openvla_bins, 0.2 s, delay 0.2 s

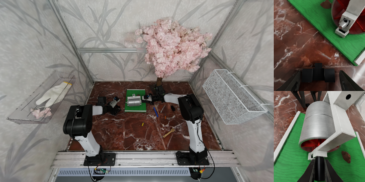R 59 95 886, -86 25 44, -8 -93 35, 15. L -180 155 881, 50 7 86, 73 51 -46, 72. Camera 797, 0 -64 -77

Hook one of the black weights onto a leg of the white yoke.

128 128 128 128 128 128 0 128 128 128 127 128 128 195
